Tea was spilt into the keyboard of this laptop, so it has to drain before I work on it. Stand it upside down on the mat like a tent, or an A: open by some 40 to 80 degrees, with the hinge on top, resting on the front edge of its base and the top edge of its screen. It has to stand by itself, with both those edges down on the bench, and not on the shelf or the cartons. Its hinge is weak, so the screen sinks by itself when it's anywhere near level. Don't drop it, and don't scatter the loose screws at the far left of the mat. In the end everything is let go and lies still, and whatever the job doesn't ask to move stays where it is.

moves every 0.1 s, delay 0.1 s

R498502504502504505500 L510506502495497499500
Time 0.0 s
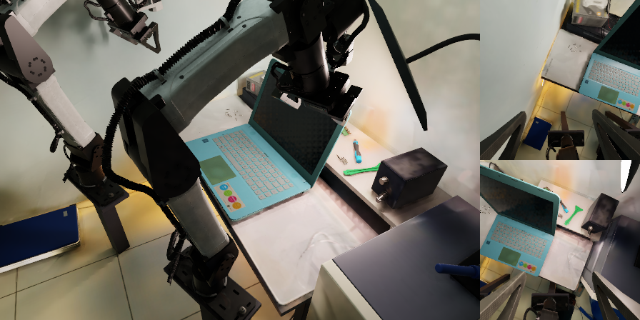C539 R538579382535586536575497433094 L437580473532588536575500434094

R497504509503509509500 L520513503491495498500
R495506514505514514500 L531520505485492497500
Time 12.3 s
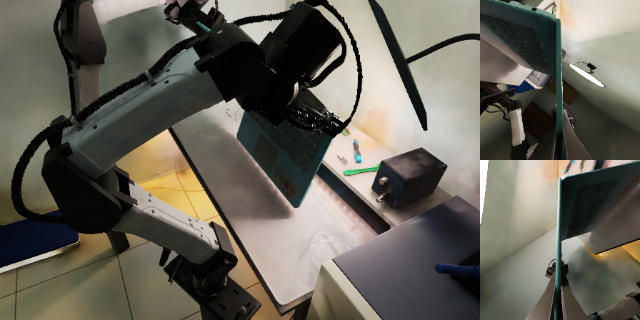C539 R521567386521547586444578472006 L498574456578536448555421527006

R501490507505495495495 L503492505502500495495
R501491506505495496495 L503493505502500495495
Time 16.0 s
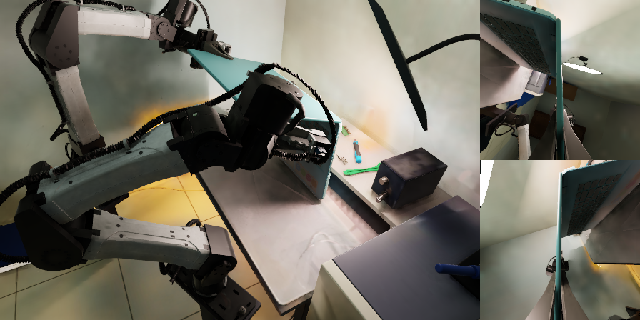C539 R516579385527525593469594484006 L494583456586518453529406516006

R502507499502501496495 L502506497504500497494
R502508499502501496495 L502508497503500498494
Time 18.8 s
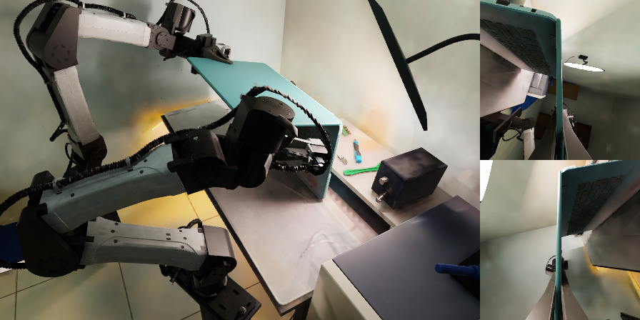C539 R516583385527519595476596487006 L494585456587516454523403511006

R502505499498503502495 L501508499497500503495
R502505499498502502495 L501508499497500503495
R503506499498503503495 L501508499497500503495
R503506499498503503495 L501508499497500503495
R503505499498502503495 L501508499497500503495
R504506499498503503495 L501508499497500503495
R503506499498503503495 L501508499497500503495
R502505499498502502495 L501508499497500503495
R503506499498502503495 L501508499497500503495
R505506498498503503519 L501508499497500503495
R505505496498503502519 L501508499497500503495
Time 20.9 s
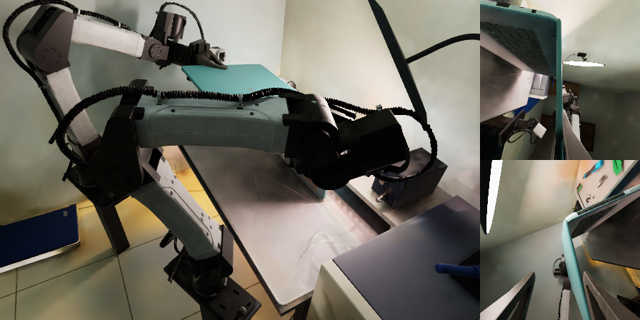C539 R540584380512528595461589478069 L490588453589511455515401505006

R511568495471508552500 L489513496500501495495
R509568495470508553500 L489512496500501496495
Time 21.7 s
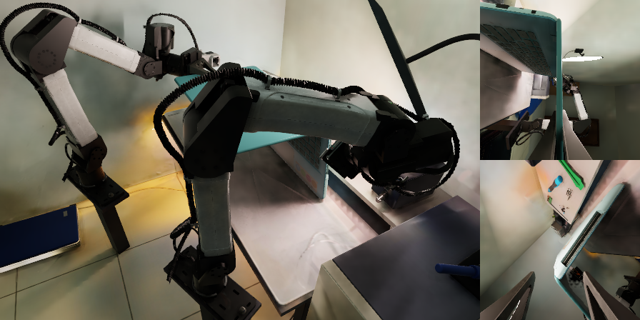C539 R554599389494544590433565464069 L486591451589505456507400501006

R487554486471508542500 L498506500497501501495
R484551483471507540500 L498506500496501502495
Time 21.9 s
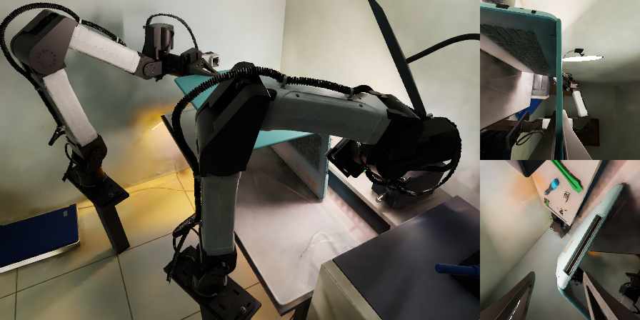C539 R556602391490546588429559462069 L486591451590505456506400501006

R482547482471507539500 L498505500496501502495
R481546481472507537500 L498505500497502502495
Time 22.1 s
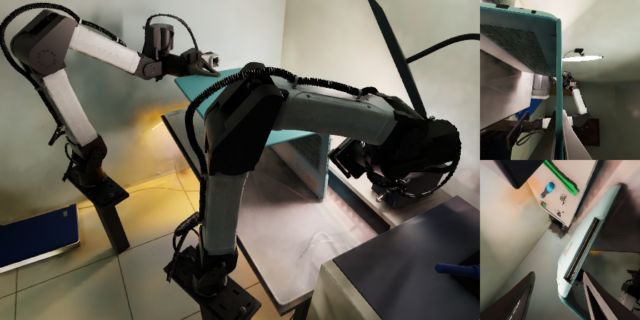C539 R558603392489547588427556461069 L486591451590505456506400501006

R479546481471507537500 L498505500497501502495
R479546480471506537500 L498505500497501502495
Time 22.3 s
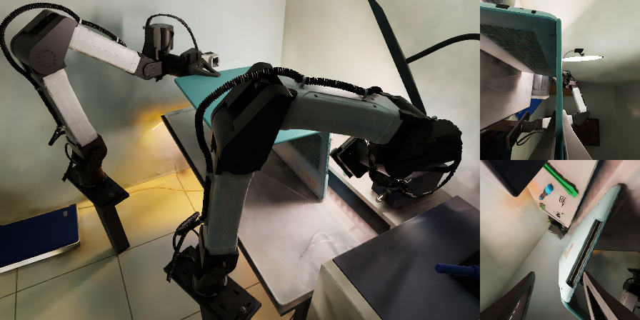C539 R558604393487547587425553460069 L486591451590505456506400501006

R480546481471506537500 L499505501496501502495
R478545479472506536500 L499505501497501502495
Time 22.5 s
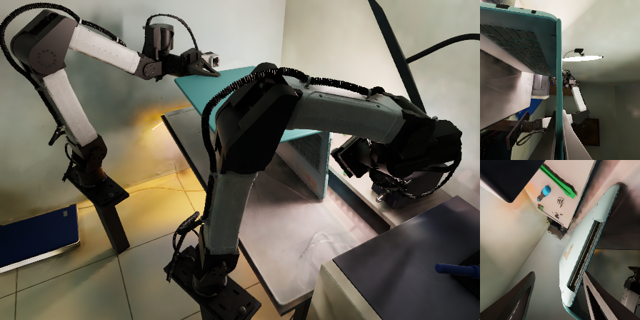C539 R560605394485548587424551459069 L486591451590505456506400501006

R475543477472506534500 L499505501497501502495
R474540476472506533500 L499505501497501502495
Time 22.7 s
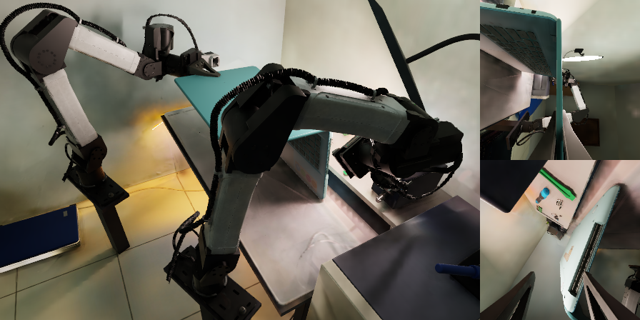C539 R560606394484548586423549459069 L486591451590505456506400501006

R474538475473506531500 L499504501497501501495
R475538475473506531500 L499504501
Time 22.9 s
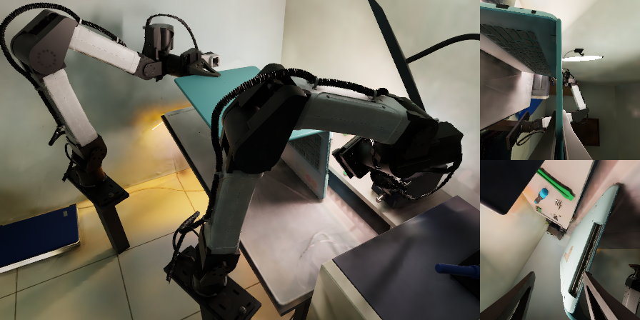C539 R560606394484548586423548459069 L486592451589505456506400501006

R474539475473506531500 L499504501
R475536476474505529500 L498504501
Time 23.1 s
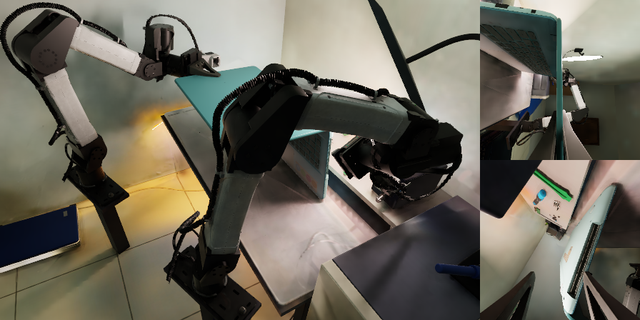C539 R560609394483550585420543458069 L486592451589504455506400501006

R475529477477504525500 L498503500498500502495
R476521479480503520500 L499503500498500502495
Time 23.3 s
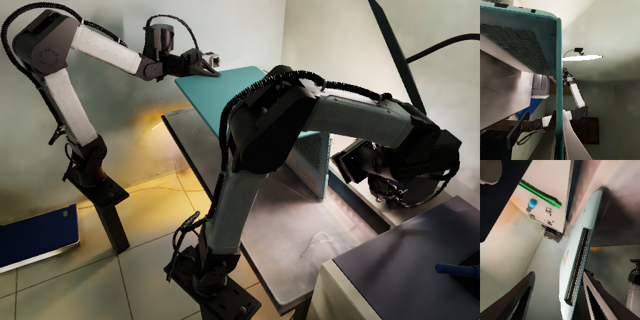C539 R559612393480553582416534458069 L486592451589504455505400501006

R478515481483502516500 L499503499498500502495
R479512484486501513500 L499503499498500502495
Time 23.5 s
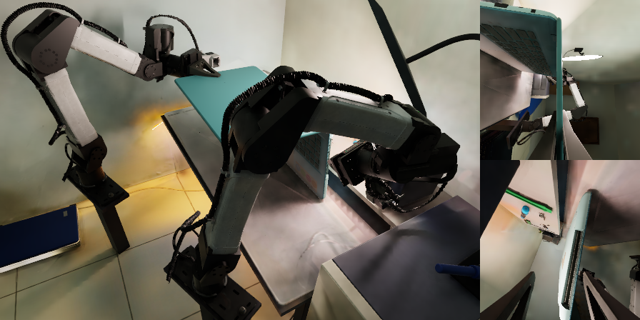C539 R558613392479556580414528457069 L486592451589504455505400501006

R482509487489500511500 L499503499498500502495
R484506490492499509500 L499503499498500502495
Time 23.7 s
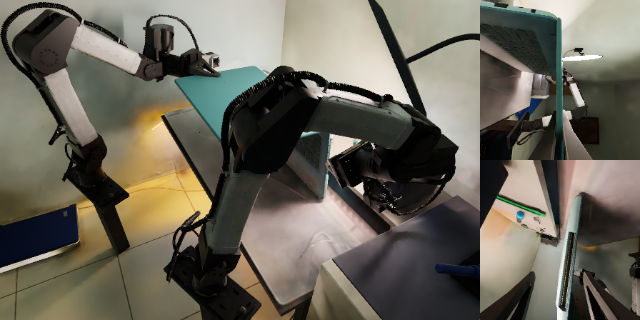C539 R556615391477559577413523457069 L486592451589504455505400501006

R487504493494499507500 L499503499498500502495
R490501495497499505500 L499503499498500502495
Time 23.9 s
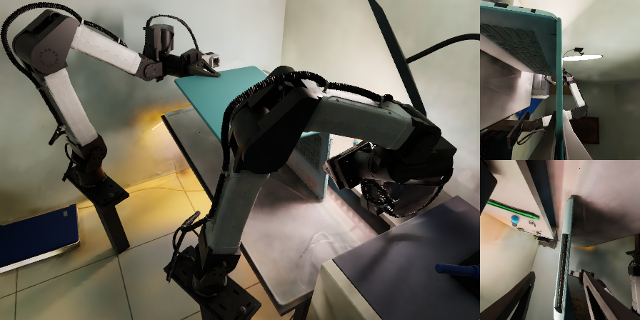C539 R554616389475561575412518456069 L486592451589504455505400501006

R494500497498500503500 L500503500498500502495
R497499499 L500503500498500502495
